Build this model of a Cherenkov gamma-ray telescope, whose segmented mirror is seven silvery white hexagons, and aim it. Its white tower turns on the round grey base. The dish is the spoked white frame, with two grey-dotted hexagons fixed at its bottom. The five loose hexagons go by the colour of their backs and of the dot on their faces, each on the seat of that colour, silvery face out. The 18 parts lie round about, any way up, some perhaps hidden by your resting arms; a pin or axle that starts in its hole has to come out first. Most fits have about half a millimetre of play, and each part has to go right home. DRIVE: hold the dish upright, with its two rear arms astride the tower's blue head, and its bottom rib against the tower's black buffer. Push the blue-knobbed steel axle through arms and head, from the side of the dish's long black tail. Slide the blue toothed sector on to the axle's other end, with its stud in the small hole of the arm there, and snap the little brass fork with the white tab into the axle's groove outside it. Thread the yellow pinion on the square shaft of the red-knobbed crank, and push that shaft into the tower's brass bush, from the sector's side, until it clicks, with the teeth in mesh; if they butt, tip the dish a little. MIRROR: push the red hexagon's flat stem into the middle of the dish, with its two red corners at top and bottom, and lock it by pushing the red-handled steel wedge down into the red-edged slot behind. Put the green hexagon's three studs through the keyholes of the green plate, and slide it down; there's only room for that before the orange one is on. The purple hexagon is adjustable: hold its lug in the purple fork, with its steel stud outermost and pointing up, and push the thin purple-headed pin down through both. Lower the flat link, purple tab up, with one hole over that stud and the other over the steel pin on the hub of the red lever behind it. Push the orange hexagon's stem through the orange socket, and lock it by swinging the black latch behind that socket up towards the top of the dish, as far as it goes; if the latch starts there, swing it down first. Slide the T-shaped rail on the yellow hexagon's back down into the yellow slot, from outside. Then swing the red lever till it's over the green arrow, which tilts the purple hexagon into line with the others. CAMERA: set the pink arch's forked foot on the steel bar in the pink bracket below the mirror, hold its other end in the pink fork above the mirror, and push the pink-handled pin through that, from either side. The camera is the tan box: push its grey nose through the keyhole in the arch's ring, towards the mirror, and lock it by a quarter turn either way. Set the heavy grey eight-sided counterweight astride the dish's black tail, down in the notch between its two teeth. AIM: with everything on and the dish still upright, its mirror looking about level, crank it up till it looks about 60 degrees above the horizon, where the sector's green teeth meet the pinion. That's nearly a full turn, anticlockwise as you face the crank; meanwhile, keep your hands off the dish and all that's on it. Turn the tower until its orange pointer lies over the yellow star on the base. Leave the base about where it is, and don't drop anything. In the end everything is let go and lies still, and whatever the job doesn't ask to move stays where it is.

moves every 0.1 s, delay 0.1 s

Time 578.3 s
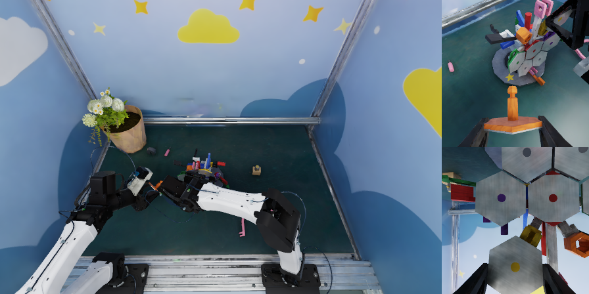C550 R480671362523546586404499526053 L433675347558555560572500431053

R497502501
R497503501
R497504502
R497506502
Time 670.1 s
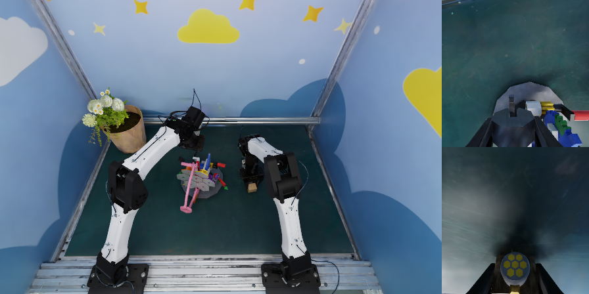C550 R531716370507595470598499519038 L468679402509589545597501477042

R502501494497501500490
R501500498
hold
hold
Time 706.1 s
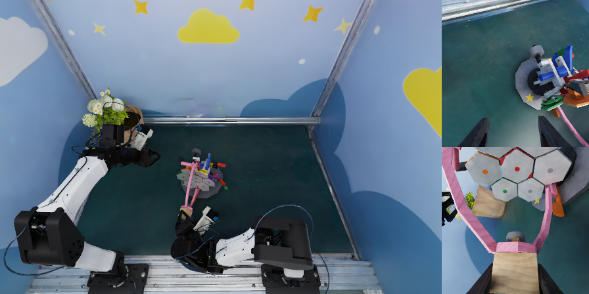C550 R461690329464530589547587490038 L429666378549568554584480449054

R505508499495499481490 L497501469520519497500
R505508499495499482490 L500503471518517497500
R505508500495499481490 L501505469518516498500
R506507500495500481490 L502505471518515498500
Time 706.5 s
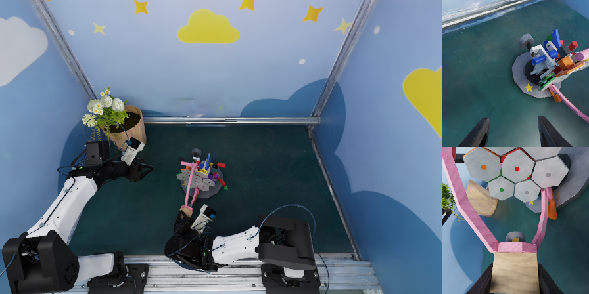C550 R461690329469538587560579487038 L424668367557559558576488437054

R505506499495500482490 L501509470517514498500
R506507499495500481490 L502508474514512498500
R506507499495500481490 L504507480512511498500
R506508499496500481490 L506507484510510498500
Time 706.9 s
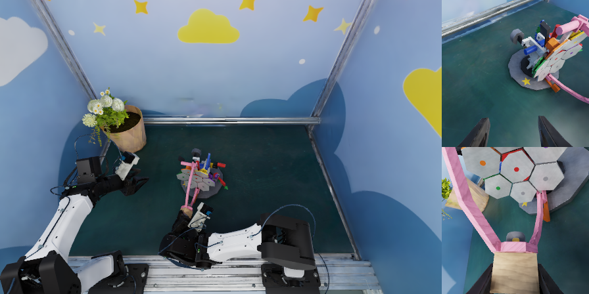C550 R462689329475546586571568484038 L421672358561552560572496431054

R506508500497500484490 L507505488507508498500
R506508499496500481490 L507503492505507498500
R506506499495500477490 L507500496504506497500
R505505499495500473490 L507500497503505497500
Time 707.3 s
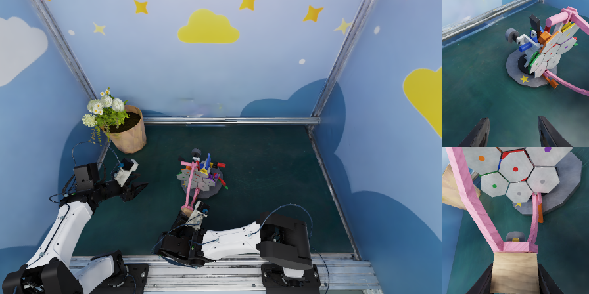C550 R462689329482551584580557482038 L421673356562550561570500428054

R507505498494500471490 L507501497502505497500
R510506497493500469490 L507502497502504497500
R511505497493500468490 L506502497502504497500
R509504497493500468490 L505501498501504498500
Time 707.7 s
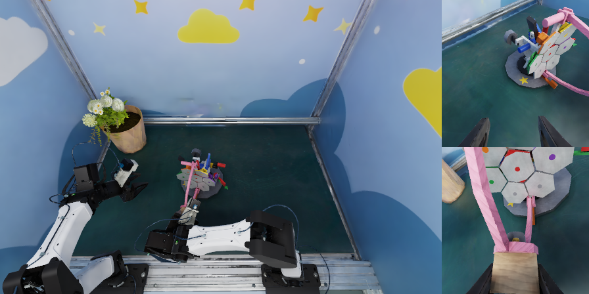C550 R461689329494558581590538479038 L421673356563549560569500428054

R508503497493499468490 L504499499501503499500
R506503497494499471490 L502499500
R506503497494499474490
R505503497495499480490
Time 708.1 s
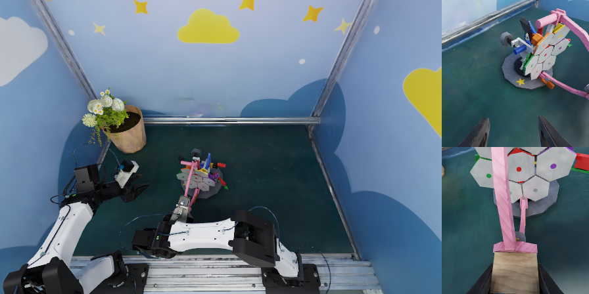C550 R460689330509562578596514477038 L423673355566547559567500426054

R503503498496499484490
R503503498497499488490
R502503498498499491490
R503504498499499493490
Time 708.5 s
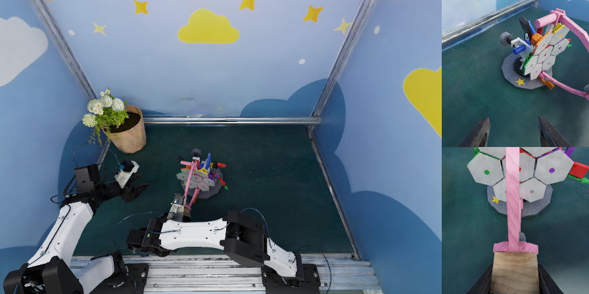C550 R460688330516563576597503477038 L423673355566547559567499425054

R502503498499499495490
R500503498499498495490
R500503498499498496490
R500503498499499496490
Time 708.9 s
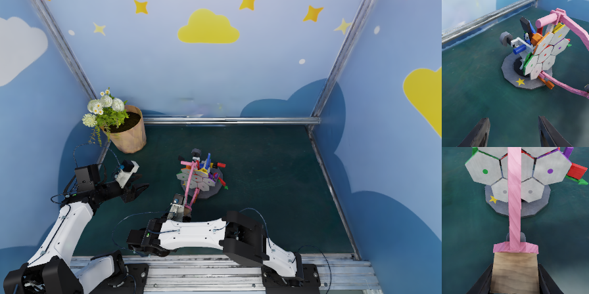C550 R461689330518563576597500477038 L423673355566547559567499425054

R500502498499499497490
R500502498
R500501498
hold
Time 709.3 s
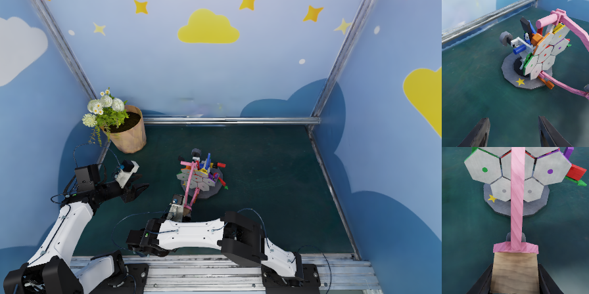C550 R461689330519562576597498477038 L423673355566547559567499425054

hold
hold
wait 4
R499501499500500501514
R499501499500500501513
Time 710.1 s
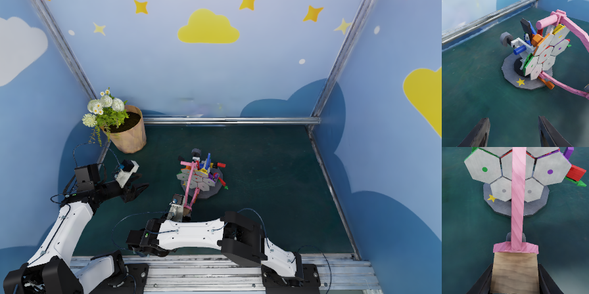C550 R461689329519562576597497478038 L423673355566547559567499425054

R499501499500500501512
hold
R499500498
R499501498
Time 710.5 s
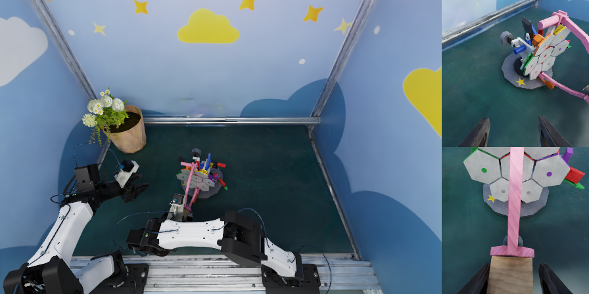C550 R461689330519562576597497478049 L422673355566547559567499426054

R499501498
R499501498
R500498495
R501495492500501499500
R499488485
R496482478499500499500
R502478476496499500500
R512478477493499500500
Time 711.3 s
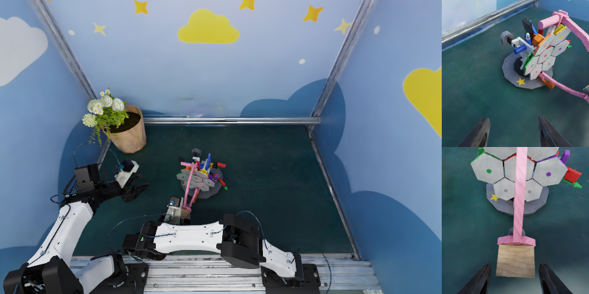C550 R459686326518562576598498478049 L422673355566547559567499426054

R531477481481494498500
R545469481470488498500
R552464491462478500500
R548467501457471503500
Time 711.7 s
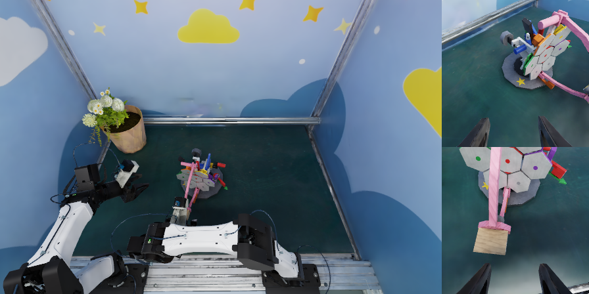C550 R468680321517573566598490486049 L422673355566547559567499426054

R543479512459462506485
R535489516462455510485
R528495521470449516491
R520494525477445524500
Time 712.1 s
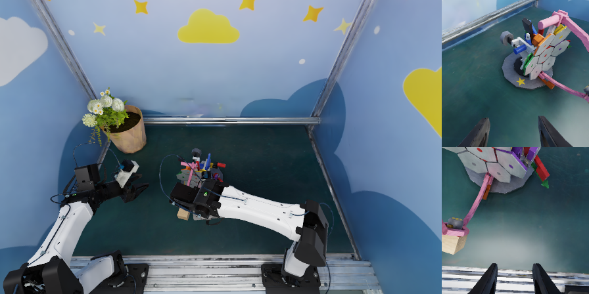C550 R489673330501593536599494512035 L422673355566547559567499426054

R515493532488444530500
R511491537497445535500
R508492543508447537500
R505491547516449539500
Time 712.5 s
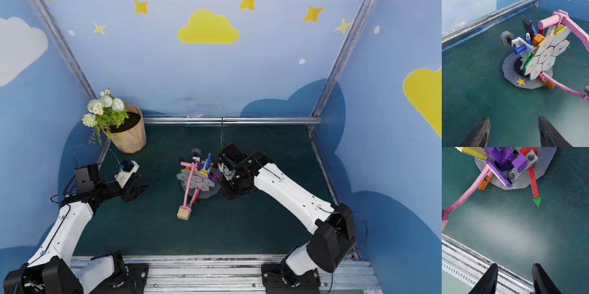C550 R506676346468594512584523549035 L422673355566547559567499426054

R502494551525453539500
R500498554530457538500
R497501557536463536500
R495500561541468534500
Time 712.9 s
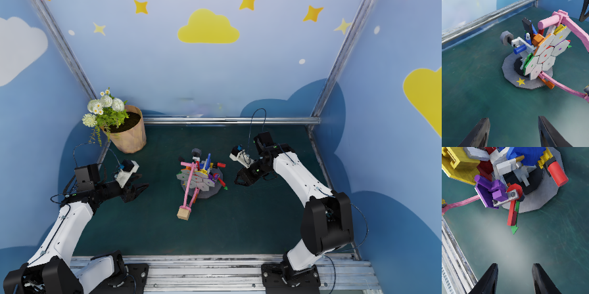C550 R513681363439578511555533577035 L422673355566547559567499426054

R488500558542474531500
R483499555542478527500
R478499544537482523500
R477499536532486519500
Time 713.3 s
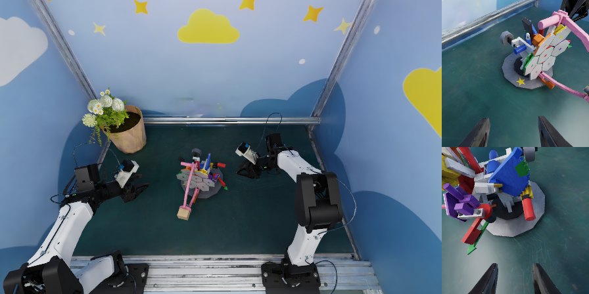C550 R513689380422559520535516592035 L422673355566547559567499426054

R476496524524489516500
R476494517518491513500
R474492510512493511500
R472494503507493509500
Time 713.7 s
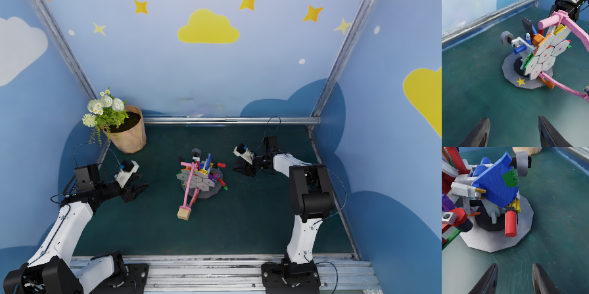C550 R510693386418551525530503595035 L422673355566547559567499426054

R478493499504494508500
R485492498503495508500
R491490498502496507500
R493490498502496507500
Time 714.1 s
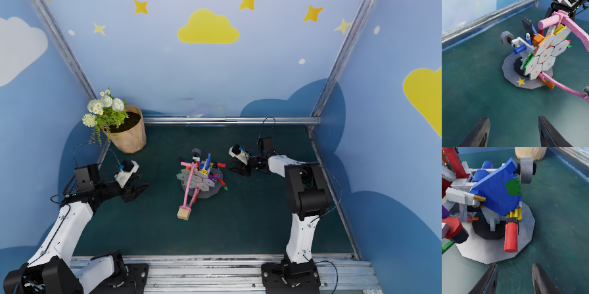C550 R505694387416549524528500596035 L422673355566547559567499426054

R493490497501496507500
R493490497501496507500
R494491497501497506500
R495494497501497505500
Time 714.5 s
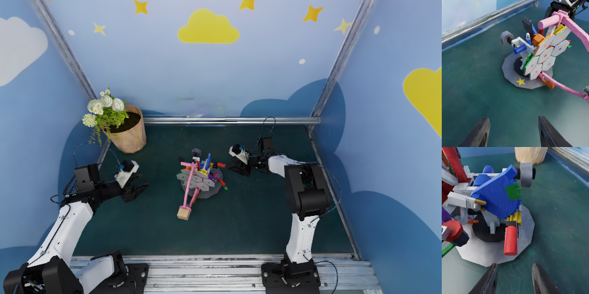C550 R504693387415546524527500596035 L422673355566547559567499426054

R497496497500498503500
R498498498
hold
hold
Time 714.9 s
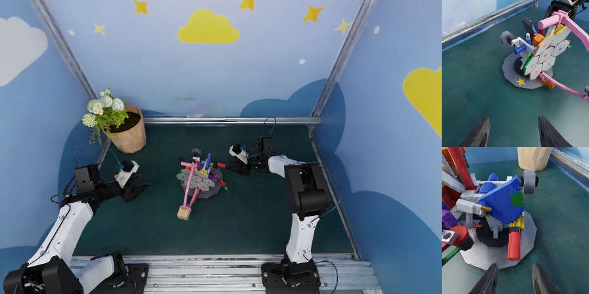C550 R503691387412543522525501597035 L422673355566547559567499426054

hold
hold
R494503502
R490505504
R487507505501501499500
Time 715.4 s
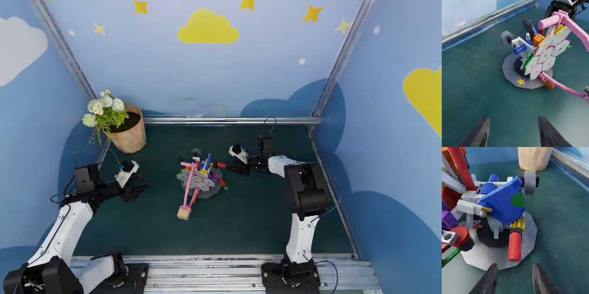C550 R503691386412543522525501597035 L422673355566547559567499426054

R490505507
R494503508502503499500
R495503508502503499500
R495505507501502498500
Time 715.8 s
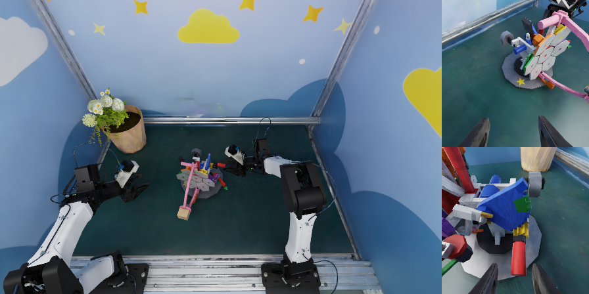C550 R499693387412542521524501597035 L422673355566547559567499426054

R496506505
R496506505
R496504506502502498500
R497502507502502498500
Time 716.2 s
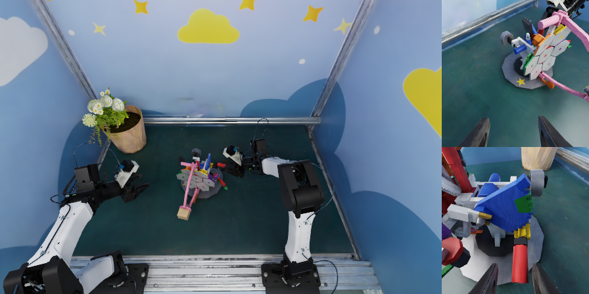C550 R497694387412542520523502597035 L422673355566547559567499426054

R499501507502502498500
R501501506502502498500
R501500507502502498500
R501500507502502498500
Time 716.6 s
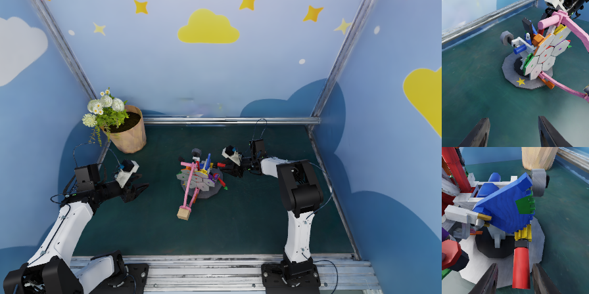C550 R496695387412542520523502597035 L422673355566547559567499426054

R501500507502502498500
R501499506502502499500
R501497505
R500497504
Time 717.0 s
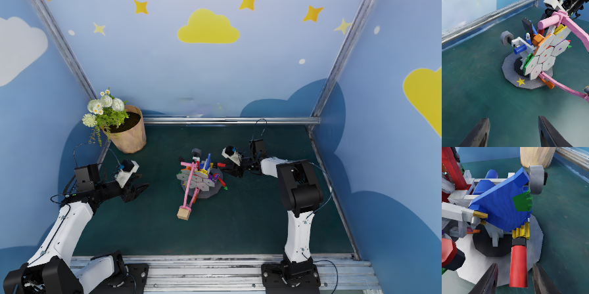C550 R496696387412543521525502597035 L422673355566547559567499426054

R500497503
R500497502
hold
hold
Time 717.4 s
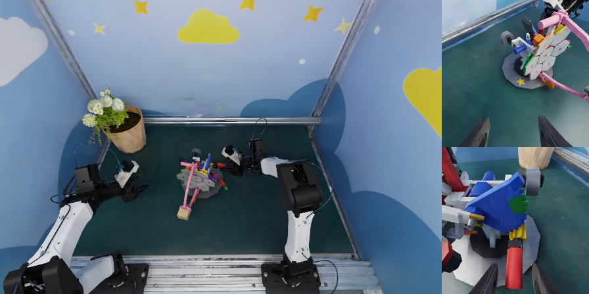C550 R496695388413543523525500597035 L422673355566547559567499426054

hold
R500499500500500500466
R500499500500500500466
R500499500500500500485
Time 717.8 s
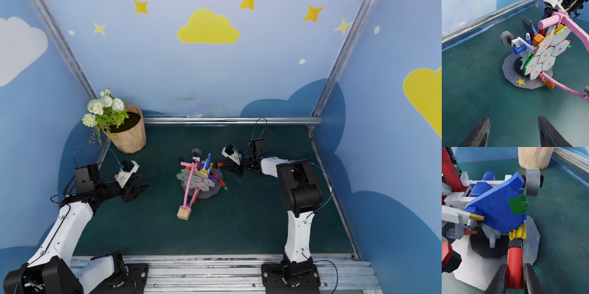C550 R496695388413543523525500597016 L422673355566547559567499426054

R500499500500500500485
R500499500500500500485
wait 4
R501502499500496502490
R501505498501493504490
R499505496501493504490
R497506493502495504490
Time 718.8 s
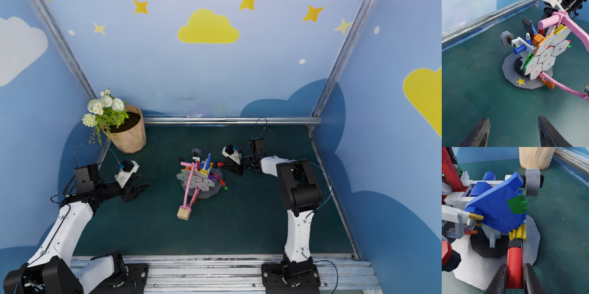C550 R496695389412542521523501597016 L422673355566547559567499426054

R497508490502496503490
R497510488502497503490
R497512487501498502490
R497515485
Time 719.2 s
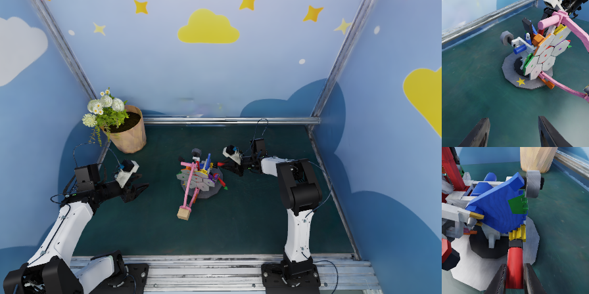C550 R496695389411540521523498597016 L422673355566547559567499426054

R496517484
R496520482496498500490
R496520482495498500490
R496523481494498499490
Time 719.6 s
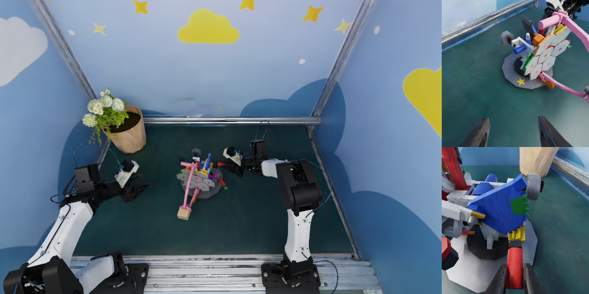C550 R496695389410537523523494597016 L422673355566547559567499426054

R496526480492499499490
R496528479491499498490
R496528479490499498490
R496528479490498498490
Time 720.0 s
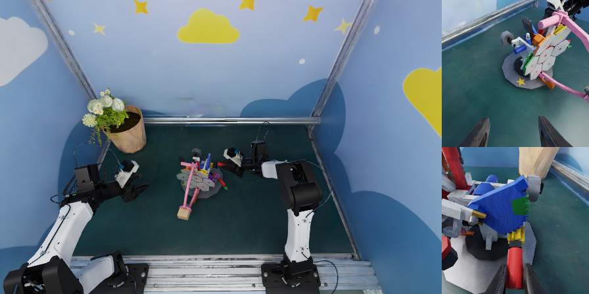C550 R496695389410536525523492597016 L422673355566547559567499426054

R496528479489498497490
R496528479489498497490
R496528480489498497490
R496528479489498497490
R496528479489498497490
R496528479489498497490
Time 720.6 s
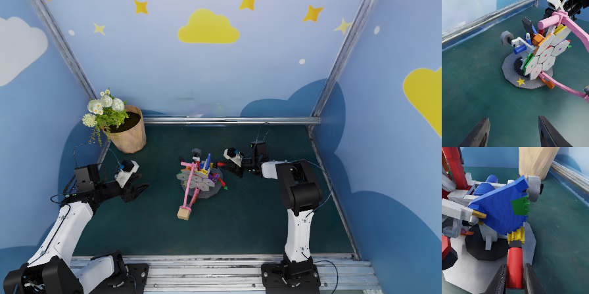C550 R496695389410535525523491597016 L422673355566547559567499426054

R496526481489498497490
R496526481489498497490
R496526481489498497490
R496526481489498497490
R496526481489498497490
R496526480489498497490
R496526481489498497490
R496526481489498497490
R496526481489498497490
R496526481489498497490
R500500500500500500490
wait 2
R500502498
R500503497495497502490
R500504496492493504490
R501505500491492505490
